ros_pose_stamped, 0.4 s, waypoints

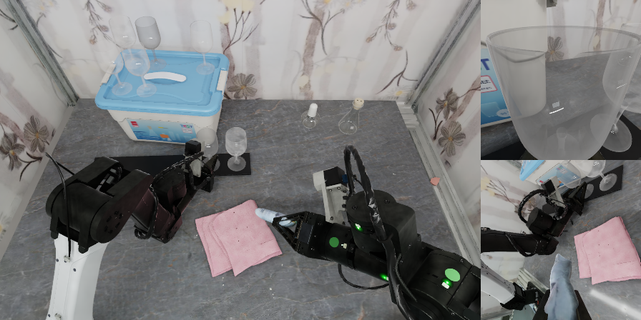R 207 -71 217, 49 70 -51, 16 -65 -75, 21. L 479 98 46, 91 -40 -14, -40 -92 0, 33. Camera -6 -2 712, 58 2 -81, 2 -100 -1
right_pose: {position: {x: 0.2070, y: -0.0707, z: 0.2169}, orientation: {x: -0.868, y: 0.038, z: -0.267, w: 0.418}}
right_gripper: {position: 0.0208}
left_pose: {position: {x: 0.4786, y: 0.0982, z: 0.0461}, orientation: {x: 0.740, y: -0.153, z: 0.641, w: 0.135}}
left_gripper: {position: 0.0327}

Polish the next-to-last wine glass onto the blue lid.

right_pose: {position: {x: 0.2071, y: -0.0707, z: 0.2168}, orientation: {x: -0.867, y: 0.038, z: -0.267, w: 0.418}}
right_gripper: {position: 0.0000}
left_pose: {position: {x: 0.4813, y: 0.0978, z: 0.0391}, orientation: {x: 0.744, y: -0.154, z: 0.637, w: 0.132}}
left_gripper: {position: 0.0326}
